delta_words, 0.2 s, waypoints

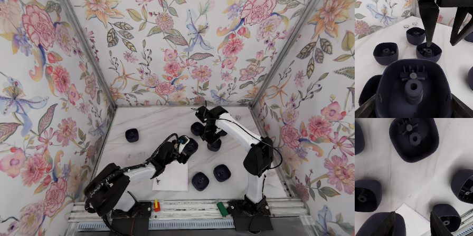R 174 750 442, 3 100 0, 65 -2 -76, 46. L 56 765 412, 71 38 59, 64 0 -77, 83. Camera 910, 0 77 64, 100 0 0

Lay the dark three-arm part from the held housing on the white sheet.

R left 9 up 9 near 9 tipaway 0 open 1 L right 33 down 20 near 34 tipaway 1 ccw 6 tipright 2 close 11
